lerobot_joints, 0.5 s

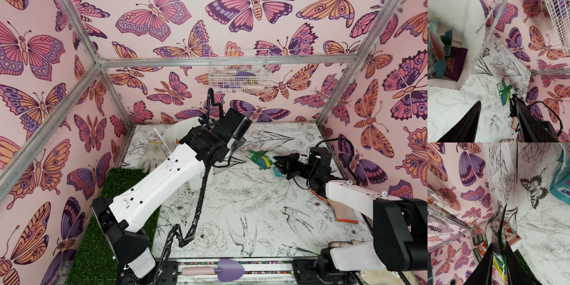R joints 2 87 38 17 -35 88, 388 -196 138, 68 60 -42, -51 -3 -86, 19. L joints -48 100 109 -58 -22 -76, 347 18 313, 68 -20 -70, 37 -74 56, 57. Camera -52 69 798, 64 0 -77, -1 -100 -1
{"right_j1.pos": 2.2, "right_j2.pos": 87.1, "right_j3.pos": 38.0, "right_j4.pos": 17.0, "right_j5.pos": -34.7, "right_j6.pos": 88.2, "right_grip.pos": 20, "left_j1.pos": -48.1, "left_j2.pos": 99.7, "left_j3.pos": 108.7, "left_j4.pos": -58.2, "left_j5.pos": -21.9, "left_j6.pos": -75.9, "left_grip.pos": 61}

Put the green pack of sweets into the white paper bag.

{"right_j1.pos": -7.4, "right_j2.pos": 88.7, "right_j3.pos": 39.3, "right_j4.pos": 24.2, "right_j5.pos": -49.2, "right_j6.pos": 95.9, "right_grip.pos": 14, "left_j1.pos": -53.7, "left_j2.pos": 103.6, "left_j3.pos": 101.5, "left_j4.pos": -38.3, "left_j5.pos": -23.0, "left_j6.pos": -83.3, "left_grip.pos": 70}
